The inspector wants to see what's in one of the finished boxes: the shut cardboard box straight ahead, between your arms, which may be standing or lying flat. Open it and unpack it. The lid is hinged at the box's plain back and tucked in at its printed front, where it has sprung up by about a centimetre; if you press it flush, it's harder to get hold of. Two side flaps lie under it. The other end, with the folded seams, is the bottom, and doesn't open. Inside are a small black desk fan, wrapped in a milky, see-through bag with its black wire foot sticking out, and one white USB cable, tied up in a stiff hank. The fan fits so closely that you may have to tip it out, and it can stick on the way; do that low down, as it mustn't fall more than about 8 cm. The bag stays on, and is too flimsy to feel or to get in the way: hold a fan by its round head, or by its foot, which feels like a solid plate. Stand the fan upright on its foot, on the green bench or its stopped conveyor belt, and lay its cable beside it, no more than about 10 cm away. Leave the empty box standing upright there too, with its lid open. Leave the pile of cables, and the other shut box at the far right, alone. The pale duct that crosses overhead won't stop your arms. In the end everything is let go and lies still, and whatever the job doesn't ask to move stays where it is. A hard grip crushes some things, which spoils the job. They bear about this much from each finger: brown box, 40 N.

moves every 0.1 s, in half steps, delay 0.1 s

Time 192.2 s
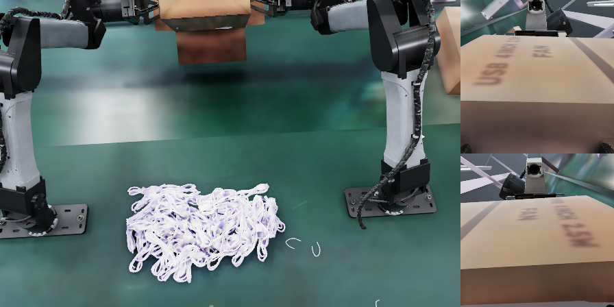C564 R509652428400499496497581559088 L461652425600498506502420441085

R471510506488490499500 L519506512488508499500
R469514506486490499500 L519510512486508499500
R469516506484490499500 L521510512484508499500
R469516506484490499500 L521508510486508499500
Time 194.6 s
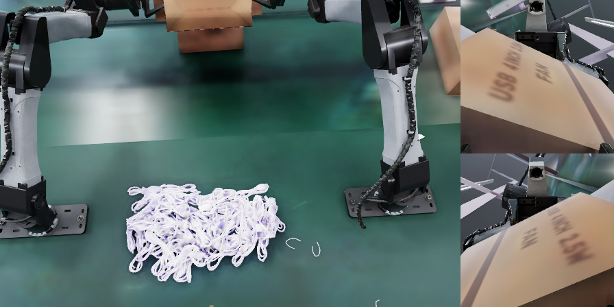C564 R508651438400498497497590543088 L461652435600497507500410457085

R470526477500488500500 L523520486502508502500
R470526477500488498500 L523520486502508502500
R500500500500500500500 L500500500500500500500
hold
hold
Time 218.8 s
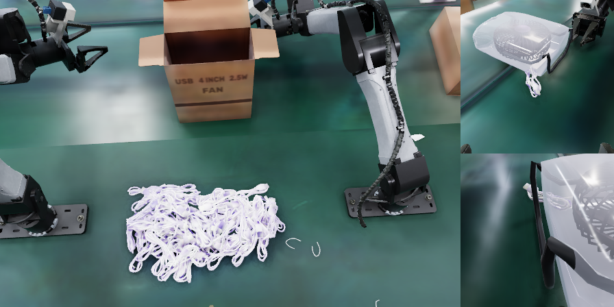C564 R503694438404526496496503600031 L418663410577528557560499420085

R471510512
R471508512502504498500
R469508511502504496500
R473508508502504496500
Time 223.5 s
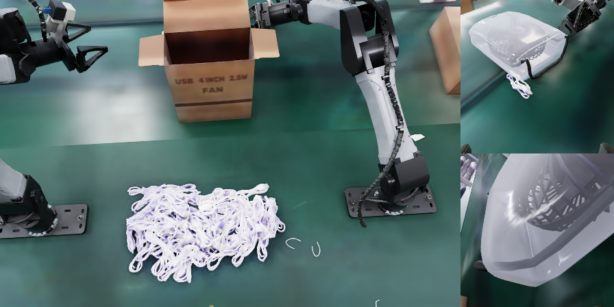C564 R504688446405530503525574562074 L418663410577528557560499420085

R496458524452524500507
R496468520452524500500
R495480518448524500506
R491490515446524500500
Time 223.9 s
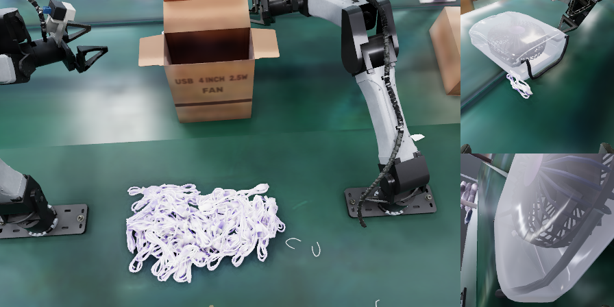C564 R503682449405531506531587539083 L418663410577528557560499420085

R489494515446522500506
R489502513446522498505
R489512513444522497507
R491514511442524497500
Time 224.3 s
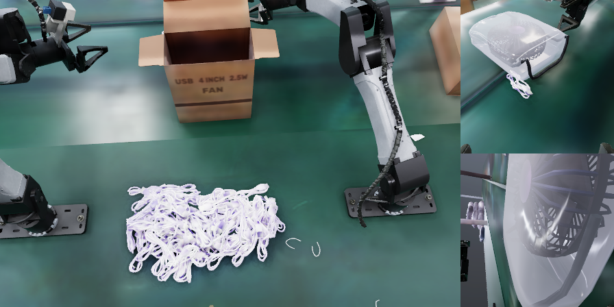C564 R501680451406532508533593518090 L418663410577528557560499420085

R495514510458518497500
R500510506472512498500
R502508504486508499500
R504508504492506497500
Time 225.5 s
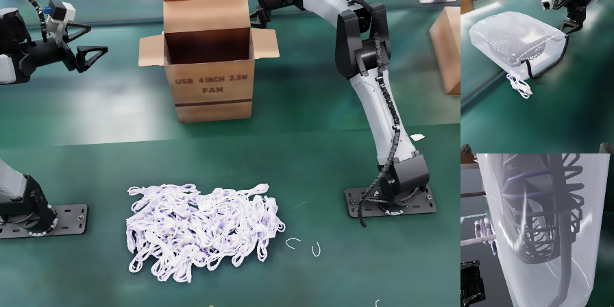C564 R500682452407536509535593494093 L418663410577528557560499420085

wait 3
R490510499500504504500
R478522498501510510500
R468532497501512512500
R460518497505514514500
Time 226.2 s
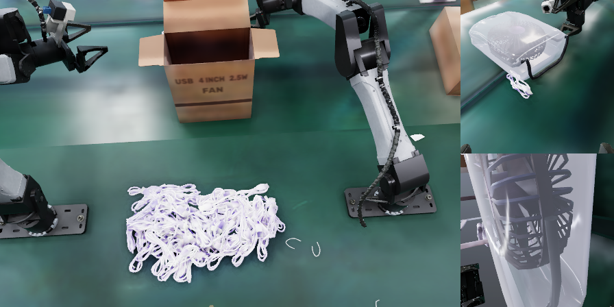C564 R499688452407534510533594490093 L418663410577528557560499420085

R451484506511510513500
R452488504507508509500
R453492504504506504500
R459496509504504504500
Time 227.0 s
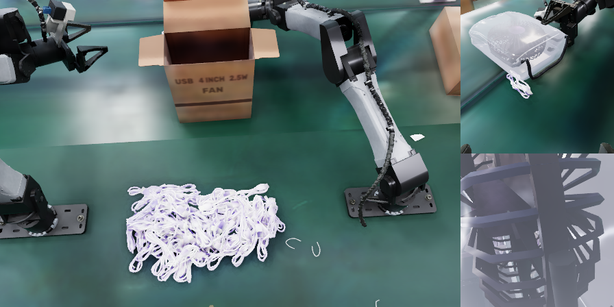C564 R487688453405528516527596493093 L418663410577528557560499420085

R478496502
R478498502
R478500500
R478502500
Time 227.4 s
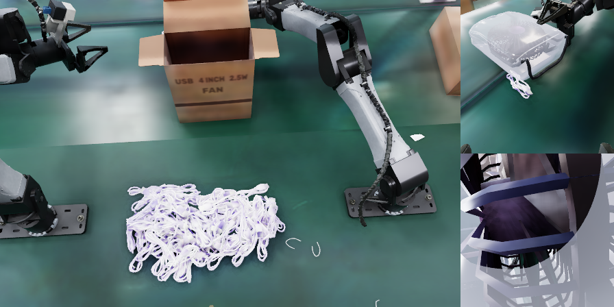C564 R484687455405527517526596494093 L418663410577528557560499420085

R478504500
R482506501
R488506499
R494504498
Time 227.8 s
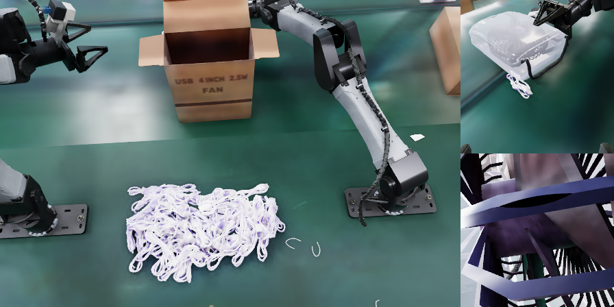C564 R481687455405527517526596494093 L418663410577528557560499420085

R498502498498502500460
R496500500498500500460
R496500498500500502460
R496496500502500502460
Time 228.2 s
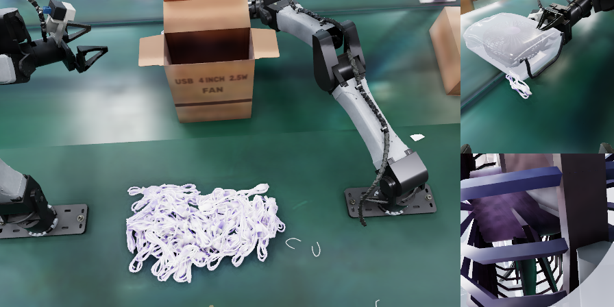C564 R481688455405528517527596492045 L418663410577528557560499420085

R496496498502500502460
R498496498502500502460
R498496500502500502461
R500494498500500500461
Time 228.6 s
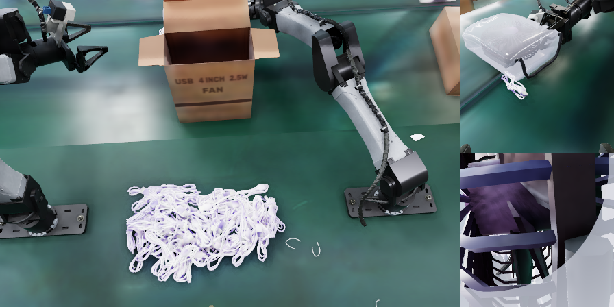C564 R481689455405527517526596493041 L418663410577528557560499420085

R500494498
R500494498
R500494498
R500494498
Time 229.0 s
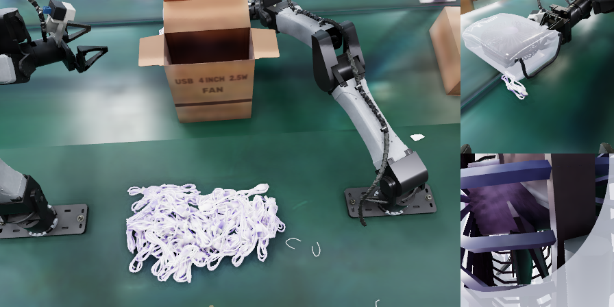C564 R481689455405527517526596493041 L418663410577528557560499420085

R500494498
R500494498
R500494498
R500494498
R500496498
R500494500
R500496500
R500496500
R500496500
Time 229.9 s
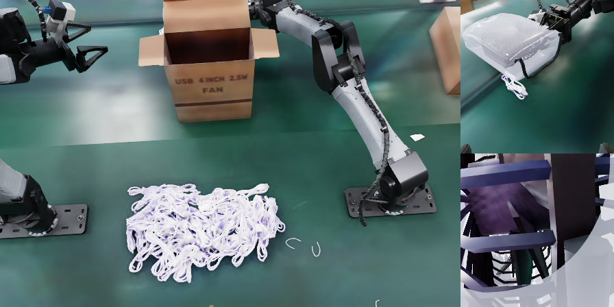C564 R481688455405527517527596493041 L418663410577528557560499420085

R513494493
R527490484
R533490469
R533490463
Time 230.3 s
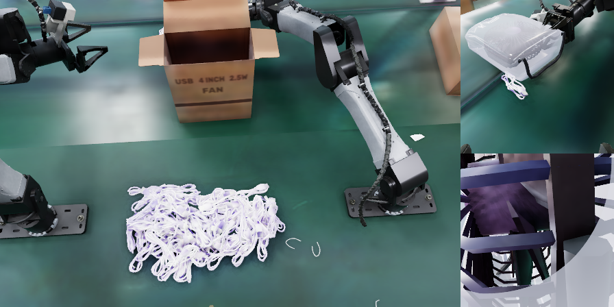C564 R483688451406530516529595490041 L418663410577528557560499420085

R526492456508498505490
R520494451507500507490
R518494449507500507490
R516492453507500507490
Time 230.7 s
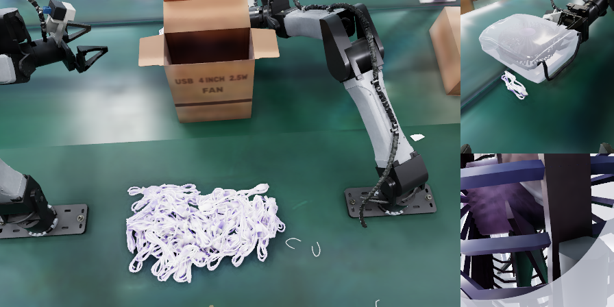C564 R487688443406530516529595490041 L418663410577528557560499420085

R507490468507500507490
R502488476509502507490
R502486480511502507490
R502486478512502505490
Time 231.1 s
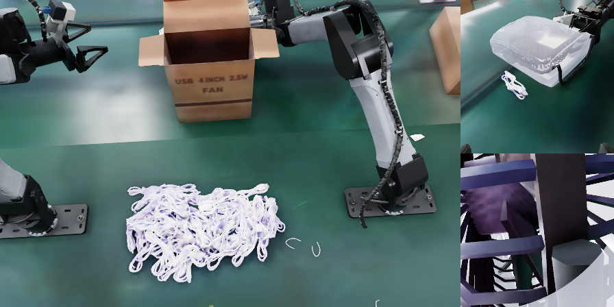C564 R489688435406530515528595488040 L418663410577528557560499420085

R501486482512500505490
R499486488514500505490
R497490490514500505490
R497494492516500505490
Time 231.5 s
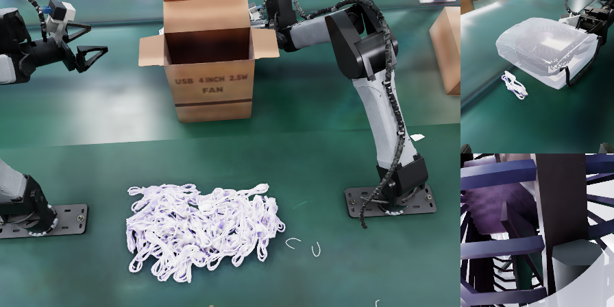C564 R490688432406530515528595487040 L418663410577528557560499420085

R497498492516498505490
R497498492514498505490
R496498496514498503490
R496498496512498503490
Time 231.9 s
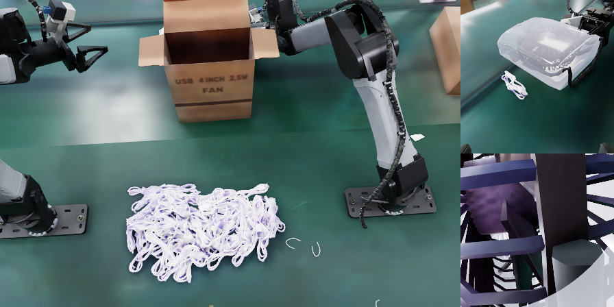C564 R490689431406529516527595488040 L418663410577528557560499420085

R496498498510498503540
R496498498510498503540
R496498498510498503540
R498496500510500503517
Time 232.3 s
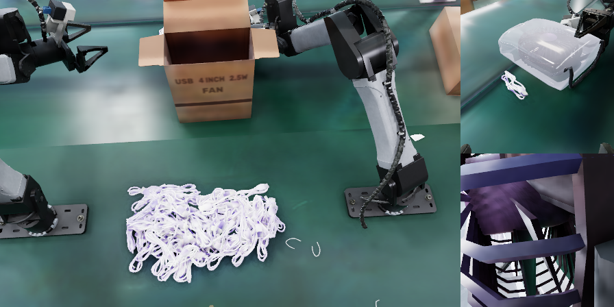C564 R489689430406529516528595489081 L418663410577528557560499420085

R500494502510500503512
R500498504508500503505
R502502504
R502502504
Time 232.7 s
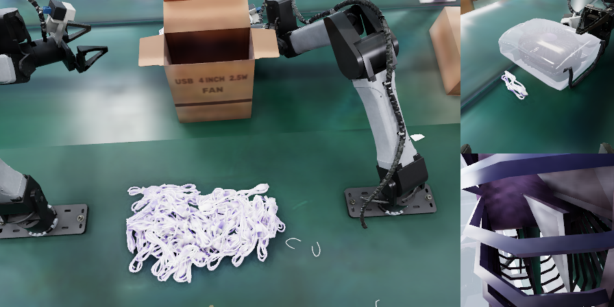C564 R489688430405527516527596493093 L418663410577528557560499420085

R502504504
R502504502
R502504502
R502506502
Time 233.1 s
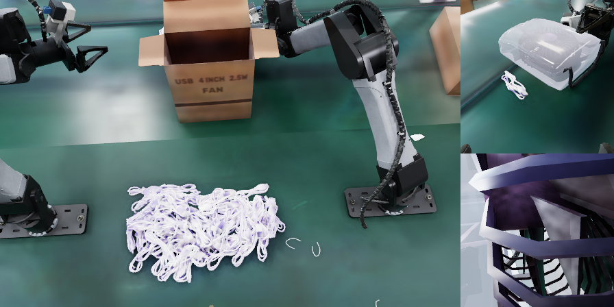C564 R489687430405527516526596494093 L418663410577528557560499420085

R502506502
R502506502
R502506502
R500506500
R500506500
R500506500
R502506500
R500506500
R500506500
R500506500
R513504507498498498500
R525502514498494498500
R532502521498490496500
R540498529496488496500
R535498535496490496500
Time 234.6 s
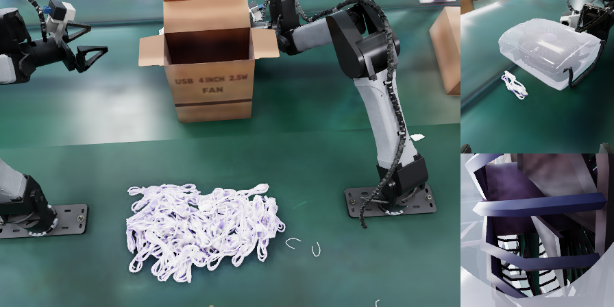C564 R492688433405528515527596495093 L418663410577528557560499420085

R529500533496490496500
R518508530494492496500
R514510529492492495500
R498508522492492497500
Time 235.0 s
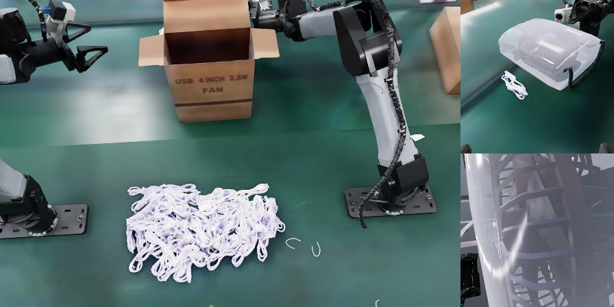C564 R497687441405529515529596497093 L418663410577528557560499420085

R487506515492494499500
R475504506492494499500
R470502502492494499500
R466500501492496499500
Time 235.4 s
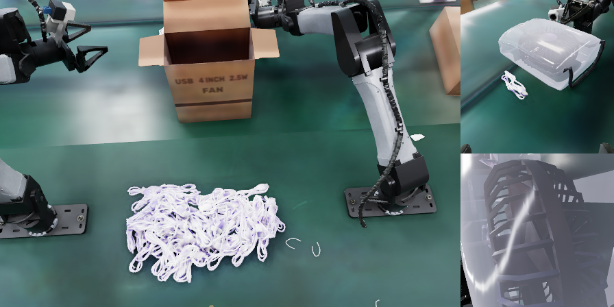C564 R496688446406530514530595497093 L418663410577528557560499420085

R462498499492496499500
R468500495492496499500
R480502496492498499500
R490500495492500499500
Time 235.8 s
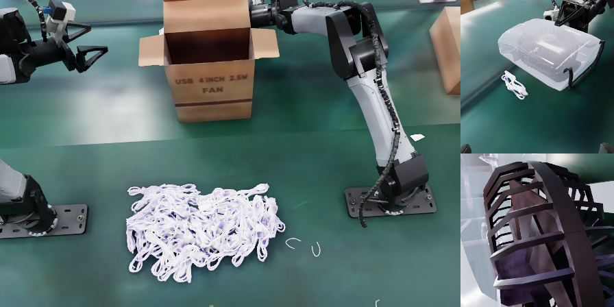C564 R491688446405530512530595497093 L418663410577528557560499420085

R494498498494500500460
R494498498494500500460
R492488497496498504460
R492482497497498508460
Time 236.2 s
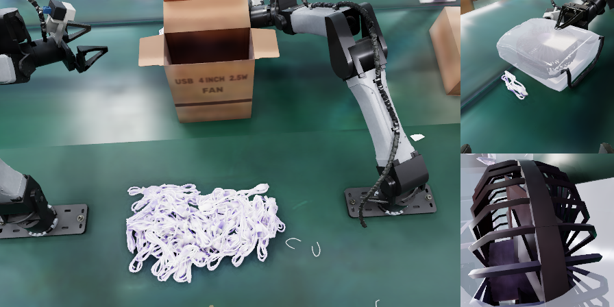C564 R491689446406530513530595495072 L418663410577528557560499420085

R492478497499498510460
R494474496501498512460
R494470496505496514490
R494464496507496517490
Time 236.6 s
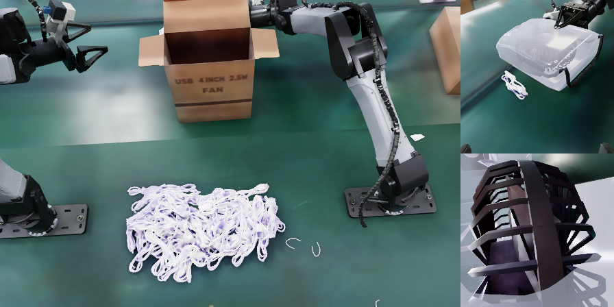C564 R491689446405529513528596492071 L418663410577528557560499420085

R494464496505494514490
R495464494507494515490
R495464494507494513490
R495466494509492511490
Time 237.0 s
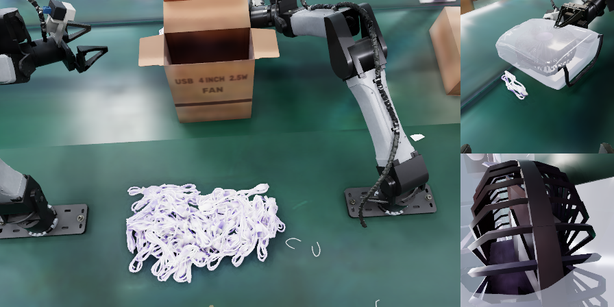C564 R491688446405527514526596491071 L418663410577528557560499420085

R495466494509492511490
R495464494509492511490
R494468496509494509490
R496474498507496507490
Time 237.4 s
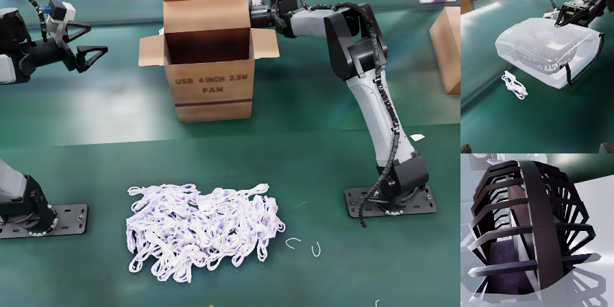C564 R491687446404524513524597492071 L418663410577528557560499420085

R498480498506498504490
R500486500
R500488500
R500488502
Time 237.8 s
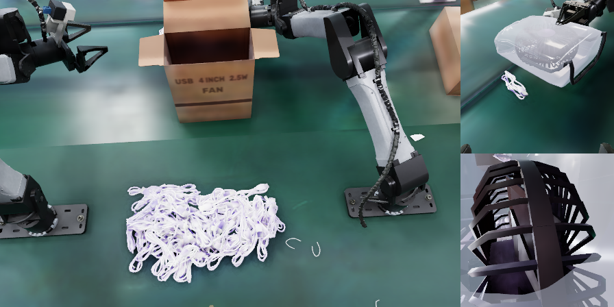C564 R490686445403522512521598494071 L418663410577528557560499420085

R500488502
R500488502
R500488502
R500488502
R500488502
R500488502
R500488504
R500488504
R500488504
R500490504
R500494502
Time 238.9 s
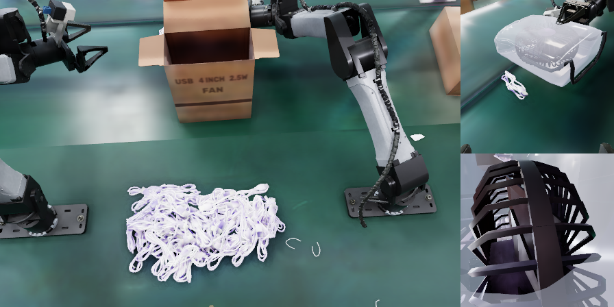C564 R490685445403522512521598495071 L418663410577528557560499420085

hold
hold
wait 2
R500472500508500497490
R500444500518500496490
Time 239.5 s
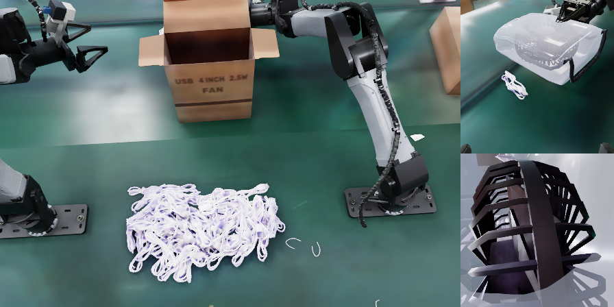C564 R490684446403522512521598495071 L418663410577528557560499420085

R500434500533500495490
R498434498545498496490
R499454494549498494490
R497480494549498492490
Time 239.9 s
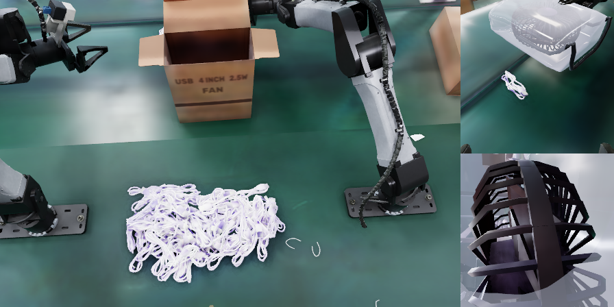C564 R491671446403520516522597513071 L418663410577528557560499420085

R497494494551500490490
R496492496555500490490
R496482496557500493490
R496470498561500493490
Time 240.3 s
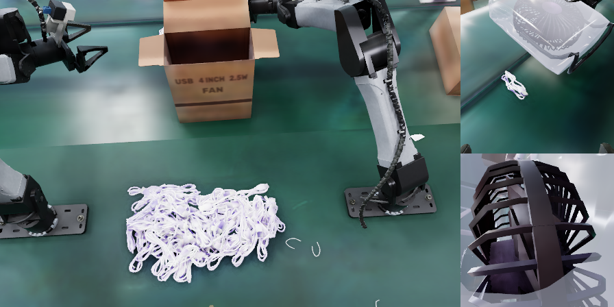C564 R490671445404522519527591530071 L418663410577528557560499420085

R496462498565500495490
R496462498565500495490
R496464498565500495490
R494468498565500495490
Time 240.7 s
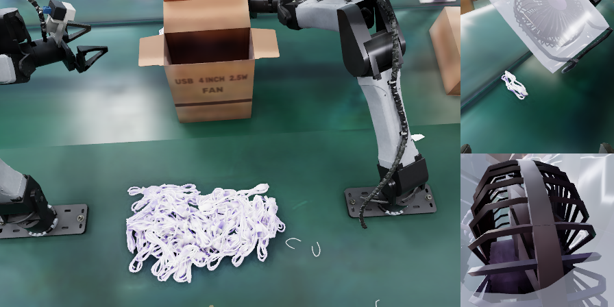C564 R490667443405519524530579553071 L418663410577528557560499420085

R494474498563500495490
R494478496563500495490
R494482496563500495490
R497482494563500495490
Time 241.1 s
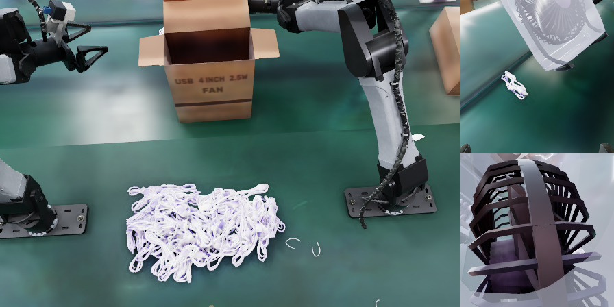C564 R489664442405516527531562572071 L418663410577528557560499420085

R497482494565502495490
R497480494565502495490
R496482496566502497490
R496488496566502497490
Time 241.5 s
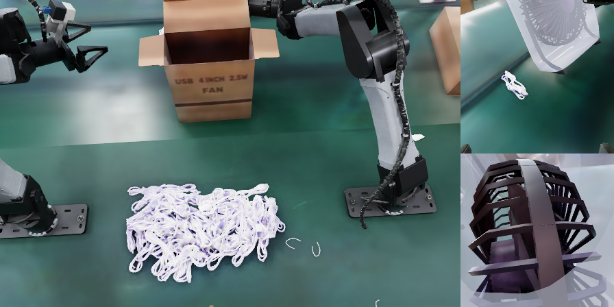C564 R489663440405511530532537587071 L418663410577528557560499420085

R498496498562502497490
R498504498560502497490
R498508500548502498490
R498512502532504499490
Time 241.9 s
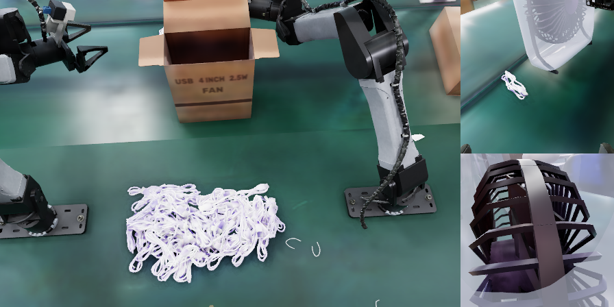C564 R488661439405505531531515594071 L418663410577528557560499420085

R498520504518504497490
R498526504510504499490
R500530504504504498490
R500530504
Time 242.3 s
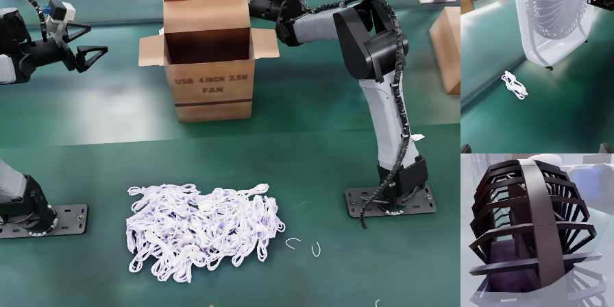C564 R488659439405502531531505595071 L418663410577528557560499420085

R500532506
R500530506
R500530504
R500526502
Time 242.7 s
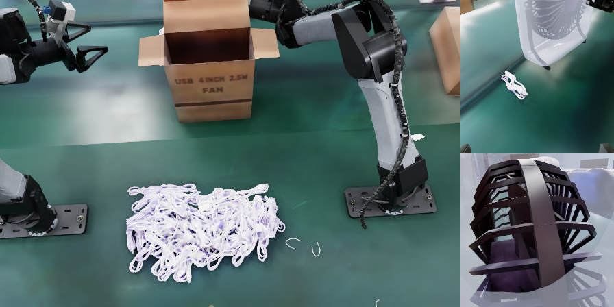C564 R488660440405501532532503595071 L418663410577528557560499420085

R500516500
hold
hold
hold
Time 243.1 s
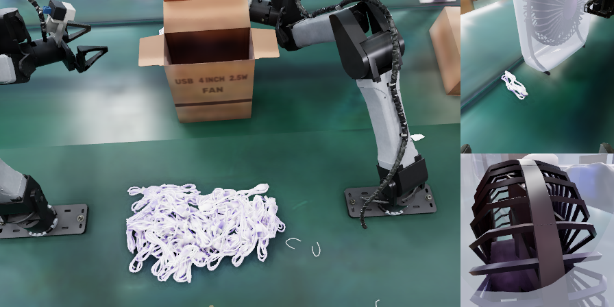C564 R488663440406502533533504594071 L418663410577528557560499420085

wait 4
R500508500
R500520500
R500530500
R500540500
R500534500
R500526498
